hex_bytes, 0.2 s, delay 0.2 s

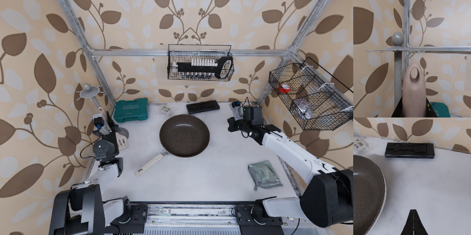R 287 601 467, -20 64 74, 97 0 26, 0. L -333 476 410, -31 -34 89, 94 1 34, 24. Camera 800, 0 77 63, 100 1 0

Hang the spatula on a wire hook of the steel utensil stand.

800800800800800800FFF7FF7B480282282A806FFF
